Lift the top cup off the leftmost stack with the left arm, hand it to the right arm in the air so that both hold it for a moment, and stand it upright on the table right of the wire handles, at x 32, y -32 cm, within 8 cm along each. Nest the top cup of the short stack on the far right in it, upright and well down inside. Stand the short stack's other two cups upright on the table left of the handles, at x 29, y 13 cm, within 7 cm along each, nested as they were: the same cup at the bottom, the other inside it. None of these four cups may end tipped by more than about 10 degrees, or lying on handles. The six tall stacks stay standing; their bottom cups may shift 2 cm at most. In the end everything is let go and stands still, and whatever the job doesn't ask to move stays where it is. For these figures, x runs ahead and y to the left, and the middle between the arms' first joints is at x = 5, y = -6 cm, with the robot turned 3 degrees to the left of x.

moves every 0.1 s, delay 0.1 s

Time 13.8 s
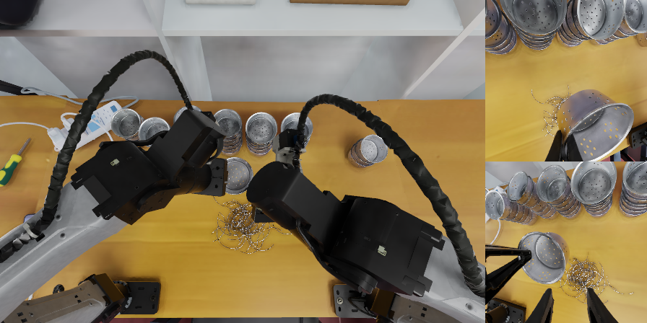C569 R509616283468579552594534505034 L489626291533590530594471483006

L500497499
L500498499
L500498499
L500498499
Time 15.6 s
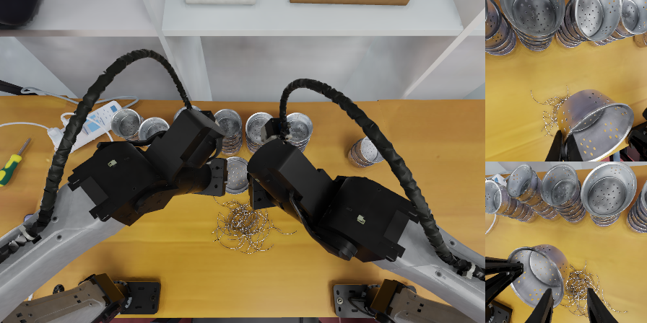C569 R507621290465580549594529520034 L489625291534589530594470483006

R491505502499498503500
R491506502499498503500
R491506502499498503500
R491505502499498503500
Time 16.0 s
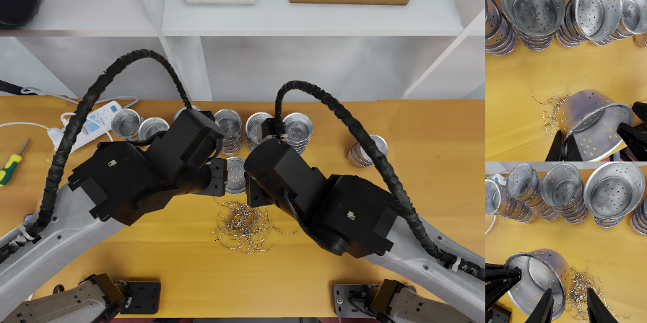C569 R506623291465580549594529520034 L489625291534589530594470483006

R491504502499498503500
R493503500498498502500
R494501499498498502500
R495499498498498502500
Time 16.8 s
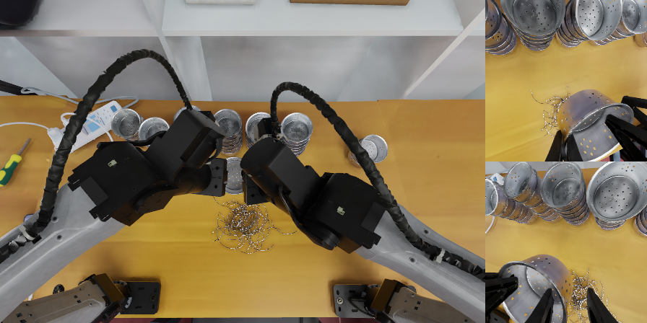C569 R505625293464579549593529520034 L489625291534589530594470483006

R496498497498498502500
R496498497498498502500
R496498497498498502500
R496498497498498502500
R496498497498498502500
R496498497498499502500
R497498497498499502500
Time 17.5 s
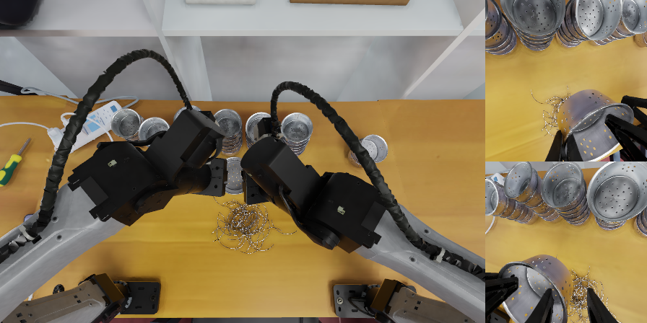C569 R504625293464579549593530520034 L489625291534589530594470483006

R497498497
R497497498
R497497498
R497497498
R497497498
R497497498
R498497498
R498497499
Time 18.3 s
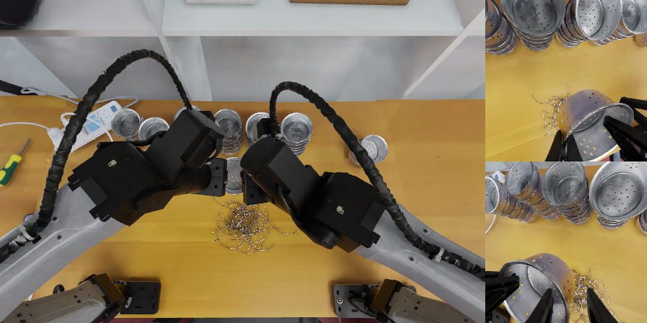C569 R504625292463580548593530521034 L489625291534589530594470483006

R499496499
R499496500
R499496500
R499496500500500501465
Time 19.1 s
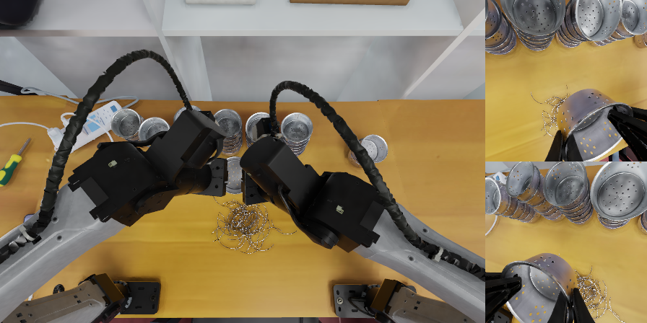C569 R504625292463580548593531520008 L489625291534589530594470484007

R500497499500499500492
R500497499
R500497499
R500497499
R500497499
R501497499
R501497499
R500498499
R500497499
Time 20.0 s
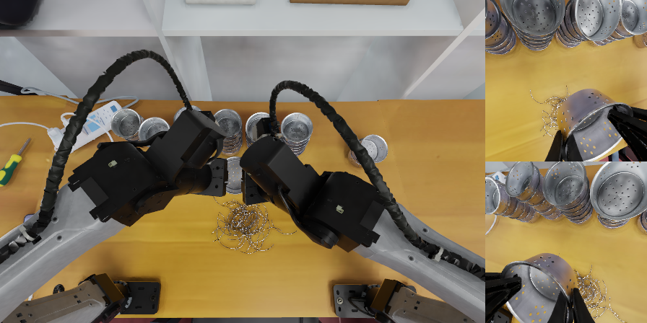C569 R504625292463580548593531520008 L489625291534589530594470483007

R500497499
R500497499
R500498499
R500497499
R500498500
R500498500
R500498499
R500498499
R500498500
R500498500
R500497499
R500497500
R500498500
R500498500
R500497499
R500497500
R500498500
R500498500 L499501499499500500528
R500497500 L499501499499500500528
R500497500 L500501499499499499520
R500497501 L502500501499497498500
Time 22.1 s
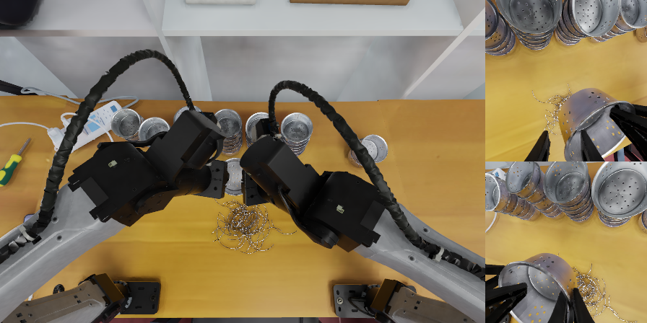C569 R504625292463580546593531521008 L489625290533590529594472479033

R500497501 L502499502499495497500
R500497502 L502499502499494497500
R500497502 L497486497499494496500
R500497502 L492473492499494496500
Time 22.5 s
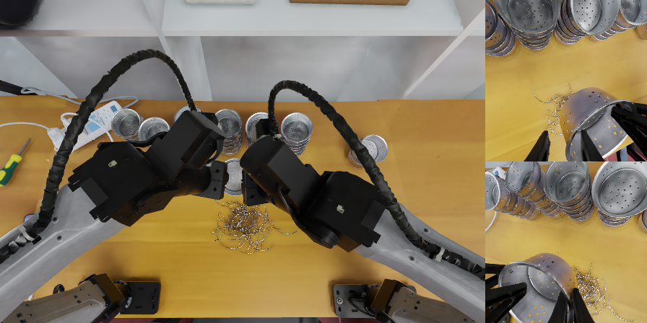C569 R504625291463581546593531522008 L488625290533590529594473477033

R500497502 L493472493499494496500
R502505504501502502493 L486468495500493497500
R504514507501503502493 L477472496499493499500
R505522508500503502493 L469473496499492501500
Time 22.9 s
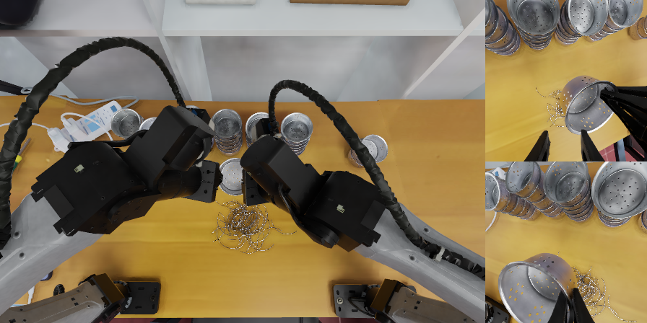C569 R504626292463580547593531521008 L484616287533589530594473477033

R518523504498506502493 L461477499501491502500
R528517501497509503493 L457483500502492503500
R536512498497512504493 L454490503502491504500
R526504497499510504493 L468495504501493503500
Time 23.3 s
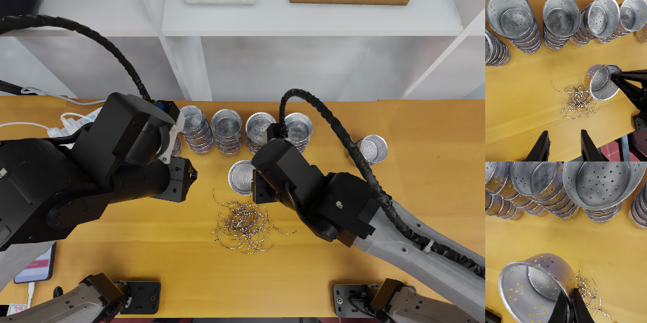C569 R513634293467583546594530513008 L471609287529590534595477480033

R526505496498510504493 L469497505501493503500
R530510496496511503493 L466497506502493504500
R540516495494513502493 L458495508503492504500
R531512495496511502493 L469496505502493503500
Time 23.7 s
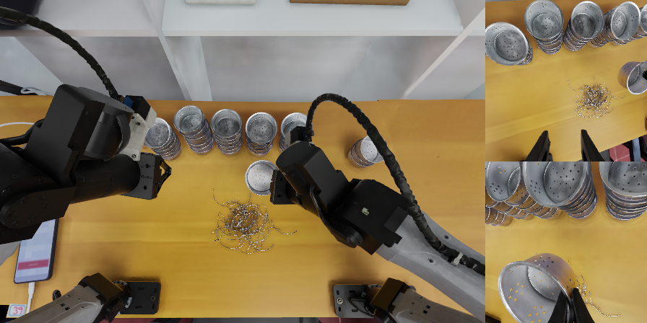C569 R522635293470583547594533502008 L460607288523590538597482482033

R530512493495510502493 L469498505502494503500
R533515492494511502493 L467499506502494504500
R541519490493512501493 L458497508503492504500
R531516491494510501493 L470498505502494502500
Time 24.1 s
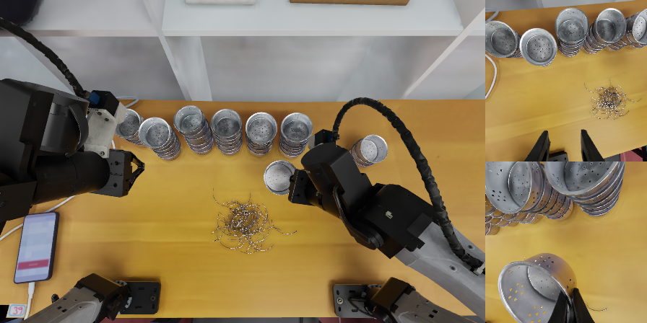C569 R533637292474584548593535490008 L448605290516589542598489485033

R530515490494509501493 L471498505502495502500
R532516491493510501493 L468498506502495502500
R541520489492512501493 L460497508503493503500
R531516490494509500493 L473497506503495501500
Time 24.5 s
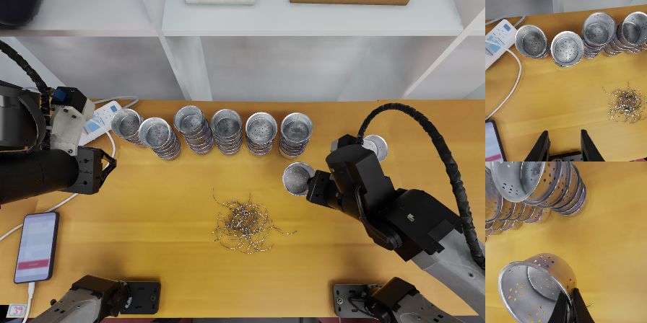C569 R543640291478586547591535478008 L435604291508589545599496489033

R530517488493509501493 L478496506503497500500
R532517489493509501493 L477496507503497500500
R540520488492511501493 L470495508504495500500
R543521487492511500493 L481495508504496499500
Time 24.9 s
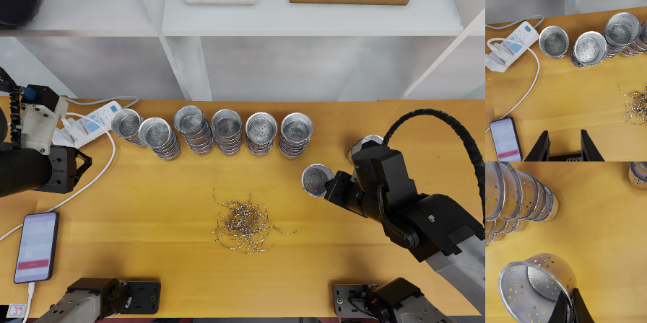C569 R555643290483588545587535465008 L425604291503589546600501491033

R541521486492510501493 L494495508504497497500
R539522486491509501493 L503495508503497496500
R537525486491509501493 L503495508503496495500
R535528486492508501493 L503495508503496495500
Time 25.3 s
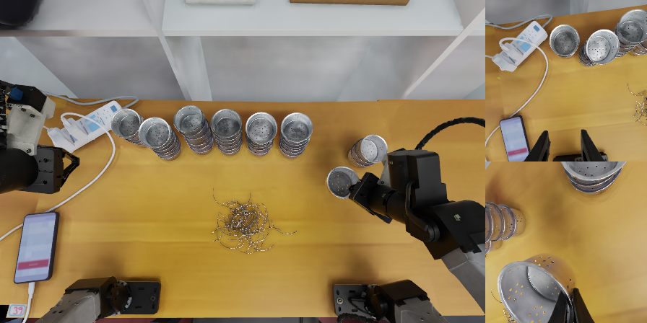C569 R569647288488590542579534450008 L423604291502589546599503489033

R531529486492506501493 L503495508503495495500
R522533488494504501493 L503495508503495495500
R513534492496501502493 L503495508503495495500
R508535494497500502493 L502495508503494495500
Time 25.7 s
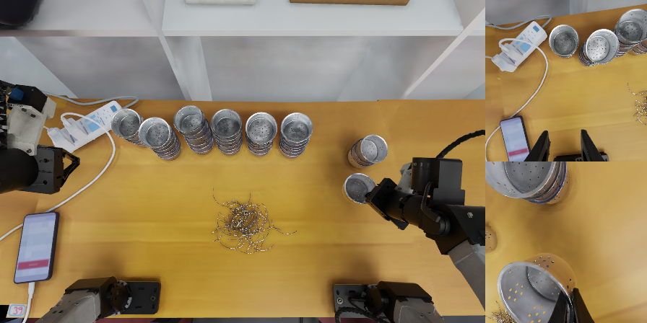C569 R579655285491593537574531440008 L423604291502589546599503489033

R505528497498500501493 L503495508503495495500
R502523500 L502495508503494495500
R500520501 L502495508503494495500
R499519499 L502495508503494495500
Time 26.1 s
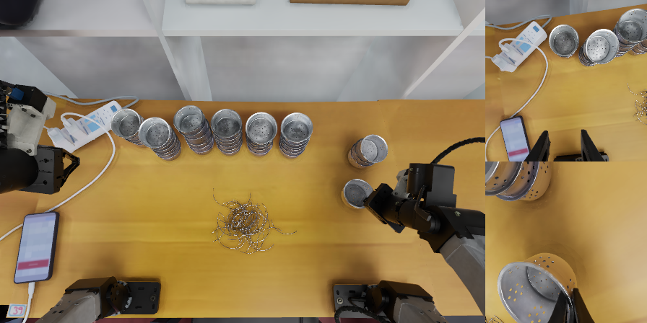C569 R581662284491593536574530440008 L423604291502589546599503489033

R499518498 L502495508503494495500
R499517498 L502495508503494495500
R499517497 L502496508503495495500
R499517496 L502498507503495496500
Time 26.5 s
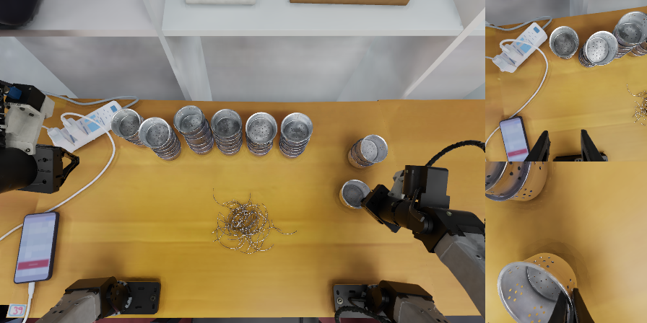C569 R581665285491593536574530440008 L423603292503588547599502490033

R499515496 L502499506502496497500
R498512496 L501500504501497497500
R498510495 L500500503501498498500
R498509495 L501501503
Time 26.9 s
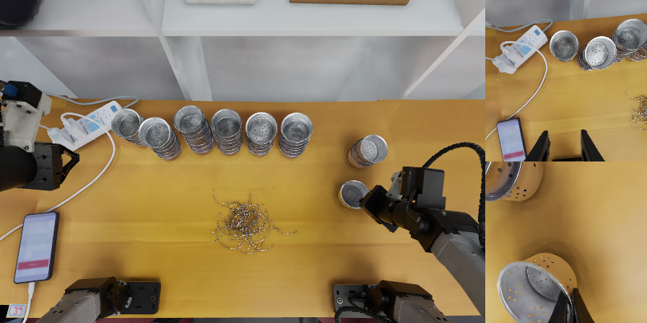C569 R581667286491593537574531440008 L423603292503587548600501492033

R498509493 L501501503
R498509493 L501501503
R498509493 L500501503
R498509493 L500501502
R498509493 L500501502
R498509493 L501501502
R498509493 L501501502
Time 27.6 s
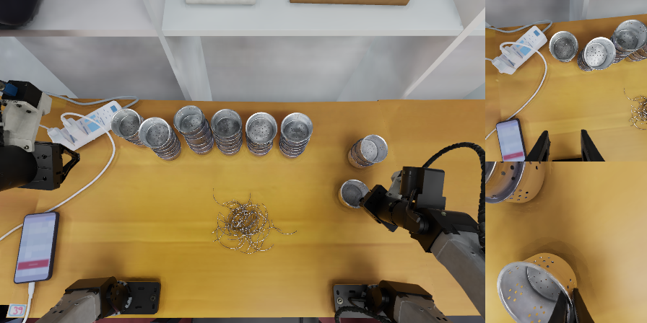C569 R581667286491592537574531440008 L423603292503587549600501491033

R498508493 L501501502
R499504496 L500501502
R499501499 L500501502
L500501502
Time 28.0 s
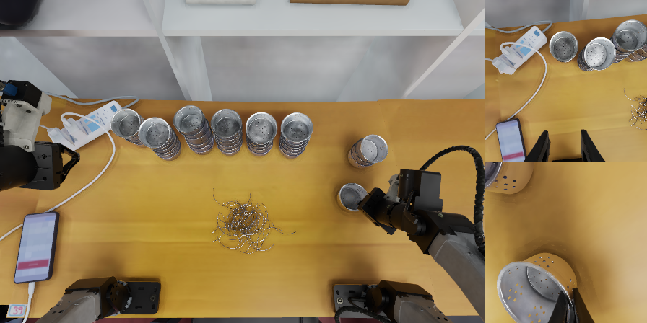C569 R581669284491593535574530440008 L423602293504587549600501492033

L501501502
L501501502
L500501502
L500501502
L500501502
L500501502
L500501502
L500501502
L501501502
L500501502
L500501502
R500500500500500501526 L500501502
R500500500500500501526 L501501502
R500500500500500500520 L501501502
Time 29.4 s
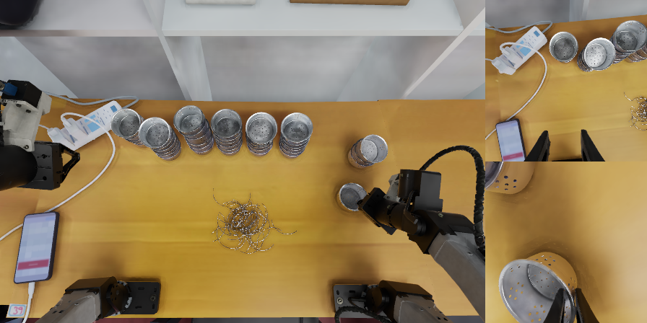C569 R580669284490593535574531440022 L423602293504587549600501492033

L500501502
L500501502
L500501502
L500501502
R503487494 L500501502
R504474489 L500501502
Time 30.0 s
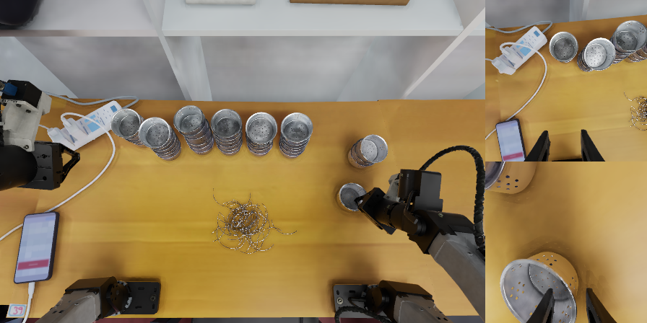C569 R580669284490593535574531440033 L423602293504587549600501492033

R508458495501494497512 L500501502
R509447504503488495512 L500501502
R509456514502481493516 L500501502
R506468517501477491510 L500501502
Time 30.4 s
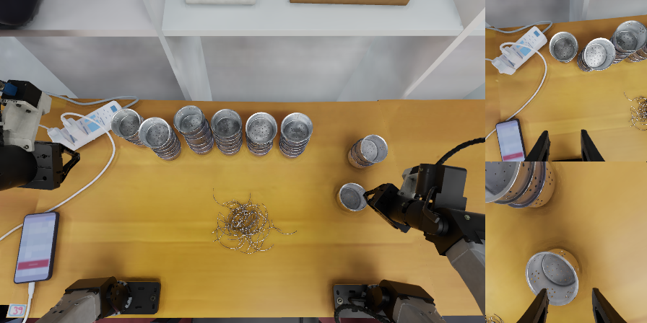C569 R584654287492591540578531446048 L423602293504587549600501492033

R504480520500475490515 L500501502
R504482524501474490510 L500501502
R506479528503474490515 L500501502
R507476531504474490510 L500502501
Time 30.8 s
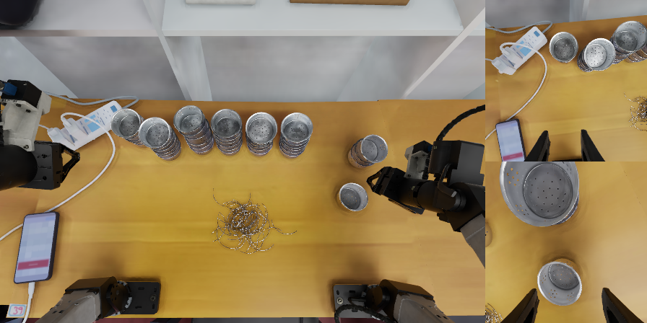C569 R586649295491592538591523466067 L423602293504587549600500492033

R507476532505474490515 L501502501
R506477531505474490510 L501502500
R504483530504475490515 L500502500
R503489528503477491510 L500502500
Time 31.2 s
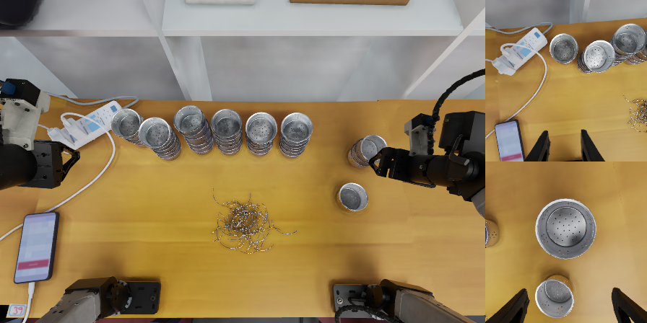C569 R589643306491591540598515489086 L424602293504587550600500493033

R502493525503481493505 L500503500
R500500519502486495500 L500502500
R498503514502490497500 L499502500
R497503512502493499500 L500503500
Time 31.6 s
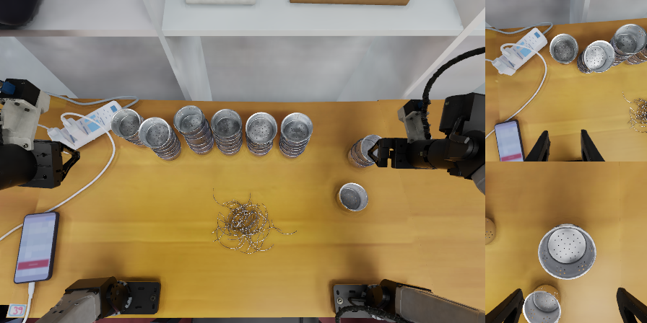C569 R590644311491592539600509503091 L424602293504587550600500493033

R498502512503495499500 L500503500
R497502512503496500500 L500503499
R497503512503497500500 L500503499
R496504511502497500500 L500503499
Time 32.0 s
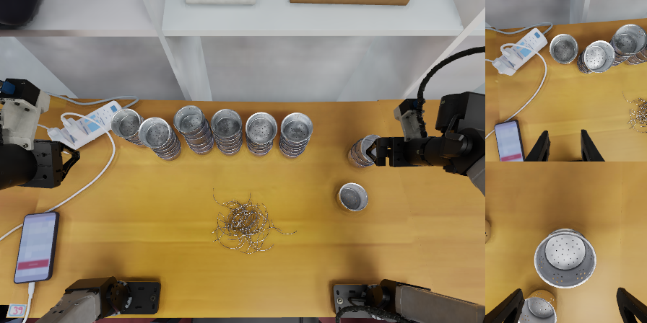C569 R590646313491591540600508505091 L424602293504587550600500493033

R496505509502497500500 L500503499
R496503507501497500500 L500503499
R496501505501497500500 L500503499
R496501503 L500503499
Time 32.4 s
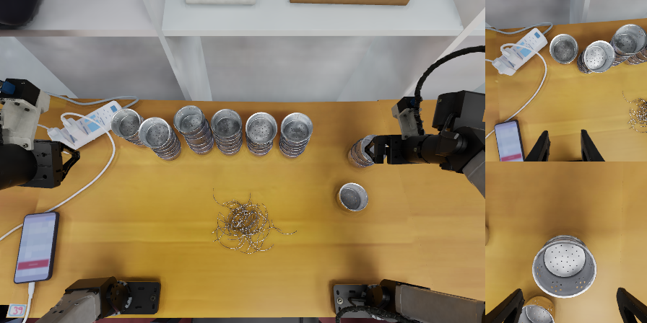C569 R590647315491591541600507506091 L424602293504587550600500493033

R496501502 L500503499
R497500502 L500503499
R497500502 L500503499
R497501502 L500503499
R497501502 L500503499
R497501502 L500502500
R497500501
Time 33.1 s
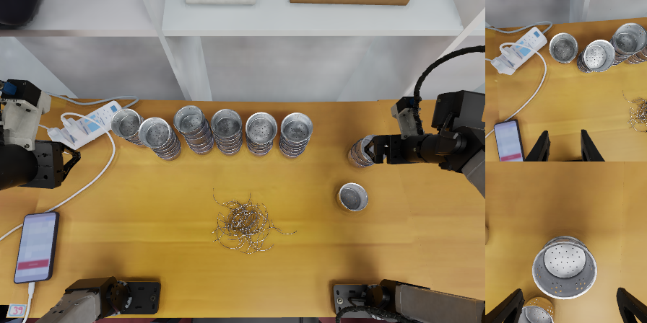C569 R590647315491591541600507507091 L424603293504587549600500493033

R497500501
R497500501
R497500501
R497500501
R497500501
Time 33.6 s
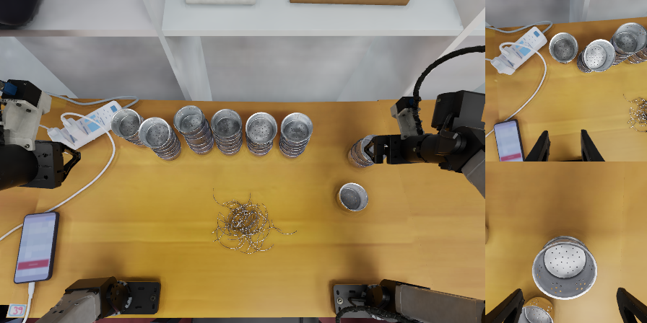C569 R590647315490591541599507508091 L424603293504587549600500493033

R497500501
R498499501
hold
hold
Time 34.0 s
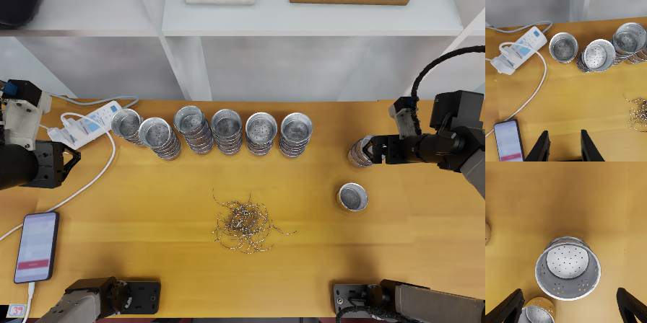C569 R589647315490591540599507509091 L424603293504587549600500493033

hold
R499507503
R498513505
R497516505499500501500
R498517504
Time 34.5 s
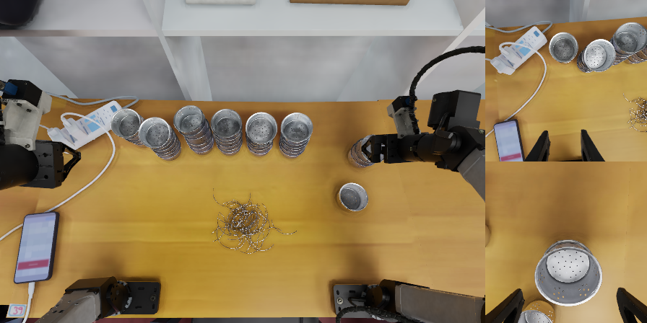C569 R588650317489591541599507510091 L424603293504587549600500493033

R499514504
R499512503
R498511502
R498511502
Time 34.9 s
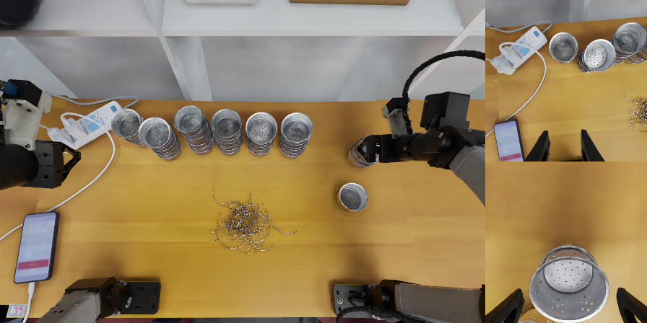C569 R588653318489591540599508510091 L424603293504587549600500493033

R499511502
R499511502
R500509500
R500506499
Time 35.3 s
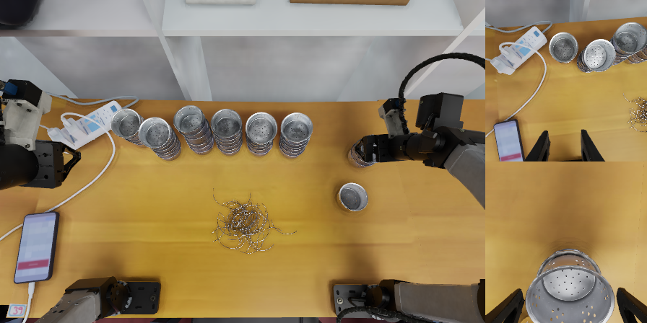C569 R588655320489591540599508511091 L424603293504587549600500493033

R500505497
R500504497
R500505497
R500504497
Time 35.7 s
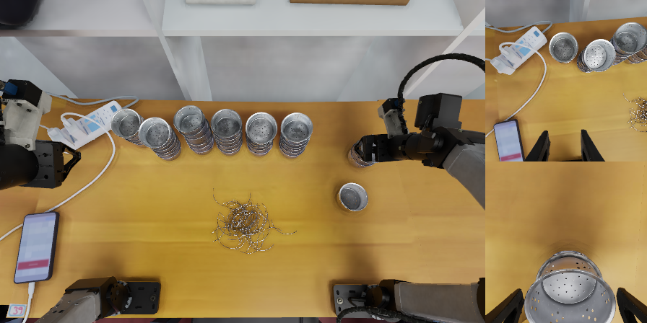C569 R588655320489591541599508511091 L424603293504587549600500493033

R500504497
R500504496
R500504496
R500504496
R500504496
R500504496
R500504497
R500502499
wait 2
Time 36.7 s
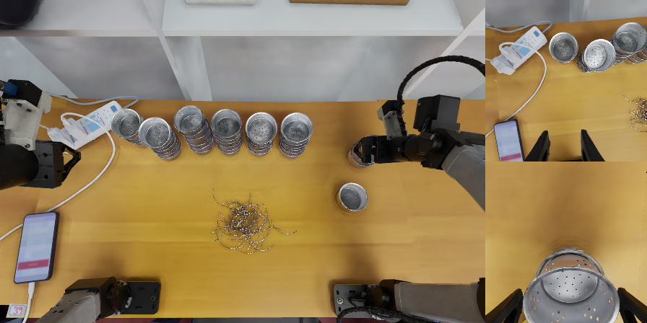C569 R588656319488591540599509509091 L424603293504587549600500493033

hold
R501500500500501500494
R501500500500501500494
R501500500500500499489
R501500500500500499489
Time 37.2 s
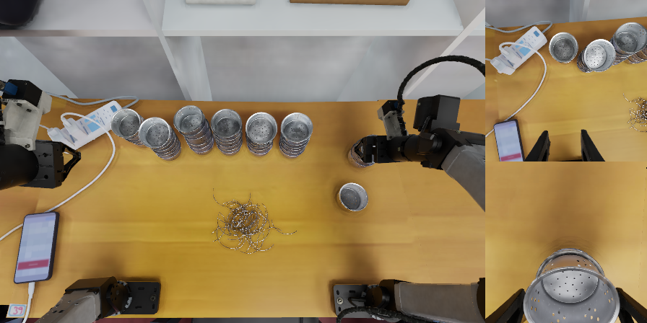C569 R587656319488591540599509509082 L424603293504587549600500493033

R501500500500500499489
R501500500500500499489
R501500500500500499489
R501500500500500499494
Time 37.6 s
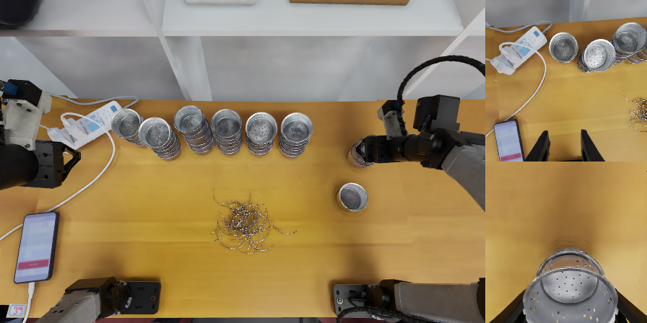C569 R587656319488591540599509509075 L424603293504587549600500493033

R501500500500500499494
R501488501504500499494
R502476502508500498504
R500461496509500498500
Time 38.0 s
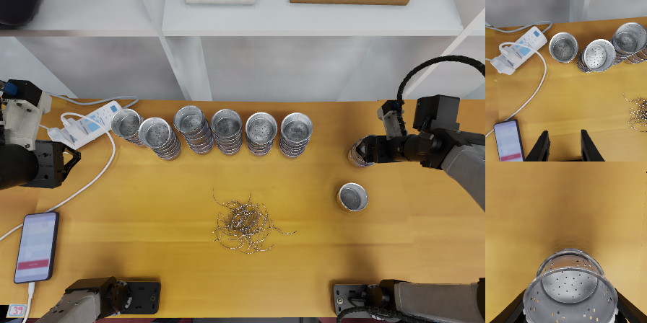C569 R587656319489591540599508509075 L424603293504587549600500493033

R499446491509500498500
R493456477501500497500
R488472466493500496500
R486488461489501496500
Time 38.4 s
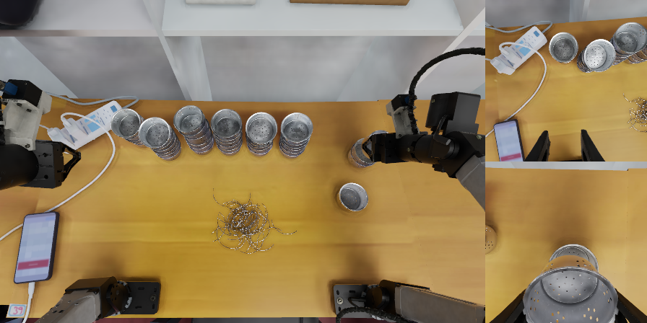C569 R585644315490589545599505511075 L424603293504587549600500493033

R486496455485502496500
R488498453485503496500
R489499453485503495500
R490506454485503495500
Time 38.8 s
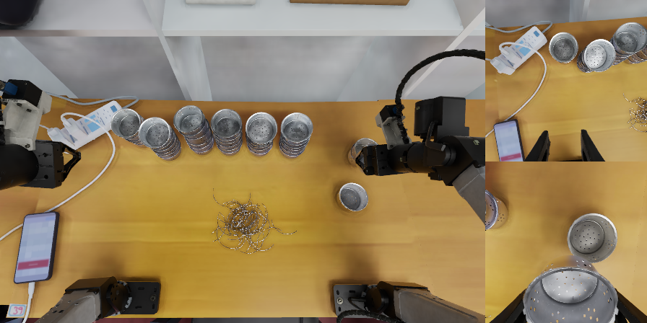C569 R579644304493594532599503511075 L424603293504587549600500493033

R492511457486504496500
R494513461487504496500
R497509468490504496500
R499503478494503497500
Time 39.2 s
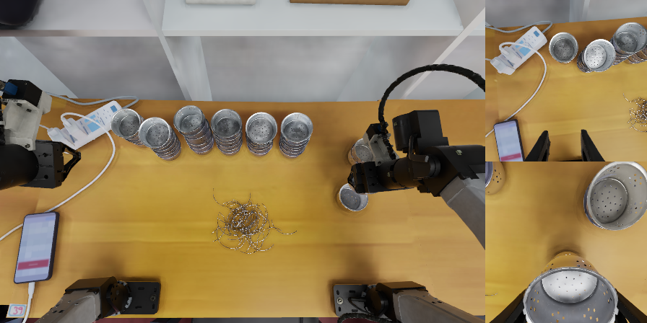C569 R574648293496598519599502511075 L424603293504587549600500493033

R502504486497503498500
R503506490498503499500
R503507492
R502506495
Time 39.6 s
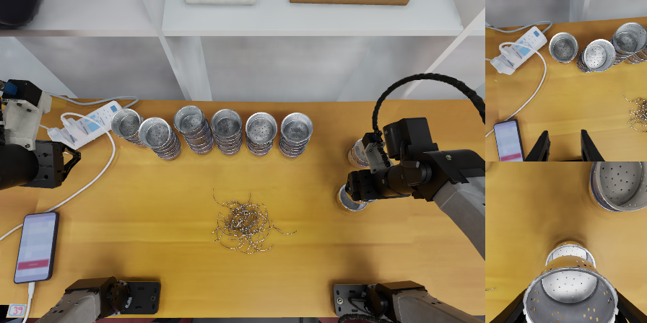C569 R574651290497599514600502509075 L424603293504587549600500493033

R502505498
R502504499
R501504499
R501503499
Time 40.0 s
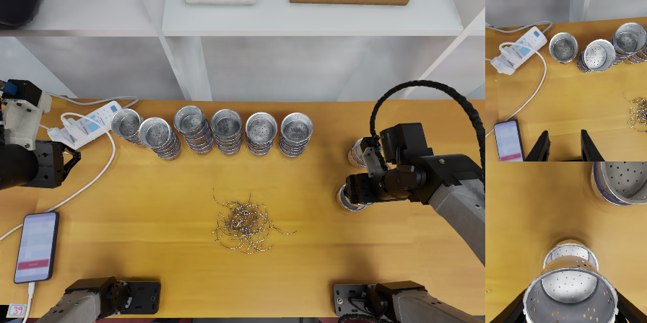C569 R574654289497599514600502508075 L424603293504587549600500493033

R502501499
R502498499
R502497500
R502497499
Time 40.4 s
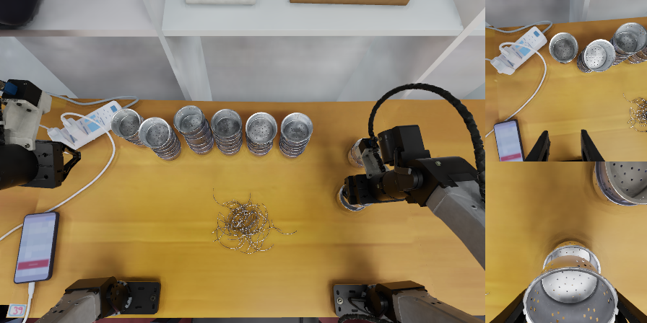C569 R574655289497599515600502508075 L424603293504587549600500493033

R502497498
R502497498
R502497498
R503497498
R503497498
R503497498
R503497498
R502497498
R502497498
R502497498
R502498498
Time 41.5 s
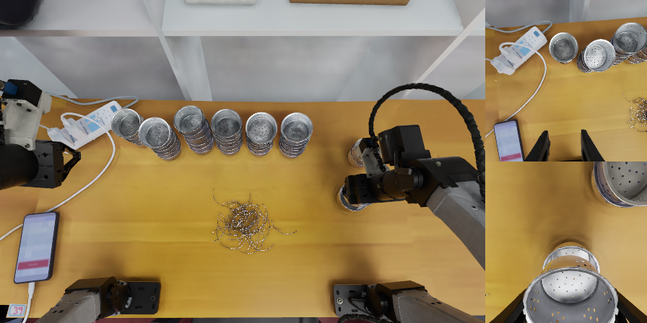C569 R574655289498599516600501508075 L424603293504587549600500493033

R502498498
R502498498
R502498498
R502498498
R501498498
R501498498
R501499497
R501500497
R501500497
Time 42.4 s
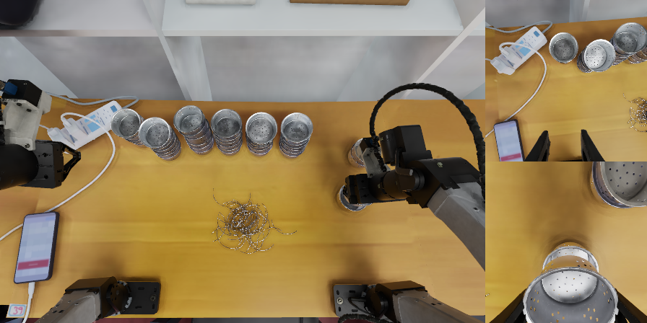C569 R574655289498599516600501508075 L424603293504587549600500493033

R501500497
R501500498
R501503498
R501506498499500499500
R501506499
R501506501
R501507503
R501507503
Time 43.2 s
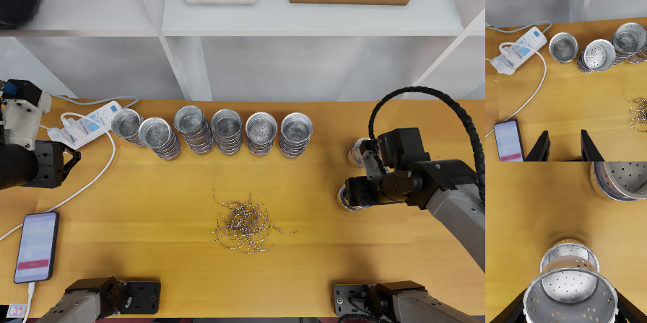C569 R574656288498599515600500508075 L424603293504587549600500493033

R501508503
R500509504
R500510503
R500511503
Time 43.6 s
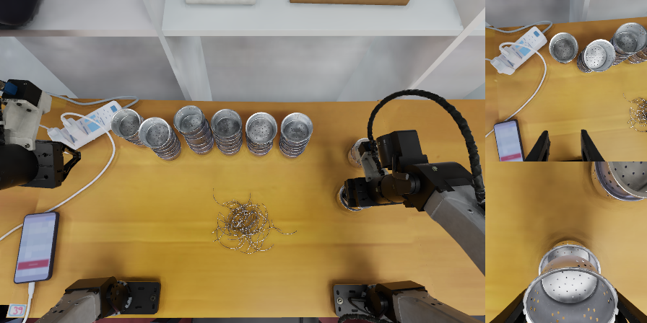C569 R574658288498599516600500508075 L424603293504587549600500493033

R500512503
R500511503
R500512503
R500512504
